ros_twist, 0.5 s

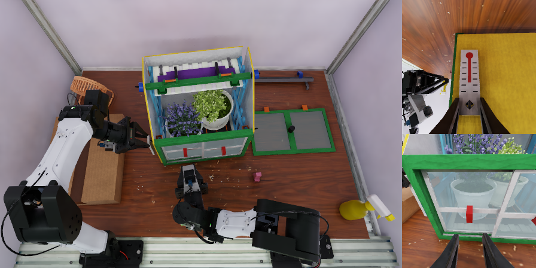R 246 54 106, 98 16 -15, 16 -99 0, 34. L 323 188 162, 6 -68 -73, 100 8 1, 29. Camera 9 11 875, 42 0 -91, -2 -100 -1

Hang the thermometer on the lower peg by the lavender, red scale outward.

right_twist: {linear: {x: 0.000, y: 0.000, z: 0.000}, angular: {x: 0.00, y: 0.00, z: 0.00}}
right_gripper: {position: 0.034}
left_twist: {linear: {x: 0.002, y: -0.002, z: 0.000}, angular: {x: 0.00, y: 0.00, z: 0.00}}
left_gripper: {position: 0.000}
